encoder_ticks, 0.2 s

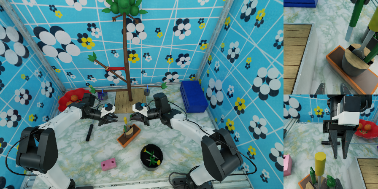R joints 24 90 57 0 -57 -33, 305 -14 221, 7 95 -29, 100 -5 8, 8. L joints -12 103 73 -41 58 68, 339 87 157, -1 -87 -50, -100 1 1, 19. Camera -65 -43 839, 65 -4 -76, -7 -100 -1
2325,3067,2696,2053,1397,1670,8,1911,3225,2881,1584,2712,2821,19

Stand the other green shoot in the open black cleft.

2341,3067,2687,2018,1410,1668,0,1911,3225,2881,1584,2712,2821,19
